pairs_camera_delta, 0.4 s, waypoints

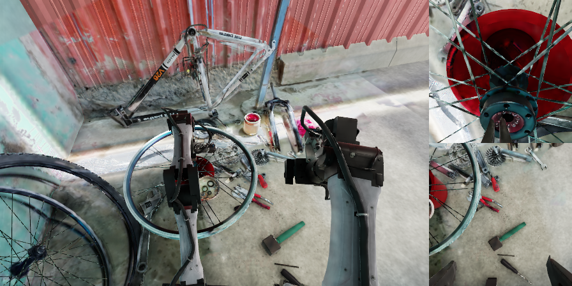R 255 93 590, 4 24 97, 100 3 -5, 92. L -109 77 901, 2 61 79, 13 78 -61, 4. Camera 924, -3 -68 -73

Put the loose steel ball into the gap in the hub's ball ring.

R: position x=+0 y=+0 z=+0 rotation rx=+0.1 ry=+0.0 rz=+0.0 | L: position x=+2 y=-2 z=-3 rotation rx=+0.4 ry=+0.1 rz=+0.2 grip=-2
